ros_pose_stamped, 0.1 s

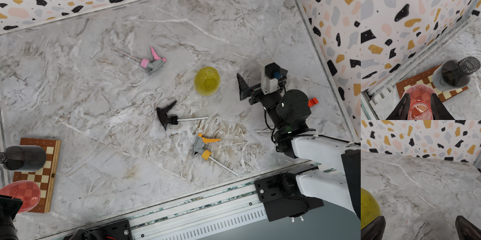R 357 -286 96, 96 8 -27, 10 -99 6, 92. L 190 461 195, 54 56 -63, 72 -69 1, 27. Camera 155 0 764, 17 -4 -98, -27 -96 0
right_pose: {position: {x: 0.3570, y: -0.2861, z: 0.0962}, orientation: {x: -0.793, y: -0.060, z: -0.606, w: 0.005}}
right_gripper: {position: 0.0920}
left_pose: {position: {x: 0.1898, y: 0.4611, z: 0.1948}, orientation: {x: -0.829, y: -0.356, z: -0.399, w: 0.164}}
left_gripper: {position: 0.0267}

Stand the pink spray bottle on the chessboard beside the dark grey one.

left_pose: {position: {x: 0.1919, y: 0.4712, z: 0.1810}, orientation: {x: -0.829, y: -0.349, z: -0.403, w: 0.170}}
left_gripper: {position: 0.0191}
